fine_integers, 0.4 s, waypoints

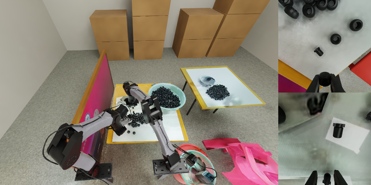R 455 -7 24, 11 1 -99, 17 -99 1, 27. L 214 78 60, 6 -7 -100, -76 -65 0, 18. Camera -130 -35 831, 67 -4 -74, -6 -100 0
45479,-704,2399,31233,2695,1792,2728,21425,7798,6048,28087,-13039,1269,1836

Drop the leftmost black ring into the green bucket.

43888,-3056,11693,32804,2288,1756,2804,22807,4964,13194,25838,-13811,3479,0
